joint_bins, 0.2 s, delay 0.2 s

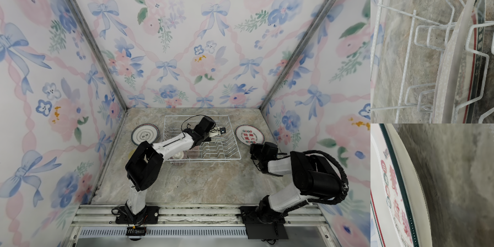R joints -13 97 23 41 -6 86, 374 -372 29, 83 -8 -55, -55 5 -83, 5. L joints -45 113 87 -12 -12 49, 415 -63 149, 67 -39 -63, -73 -18 -66, 27. Camera -49 75 796, 62 0 -78, 0 -100 0

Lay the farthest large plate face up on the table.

128 128 128 128 128 128 0 128 128 128 128 128 128 75
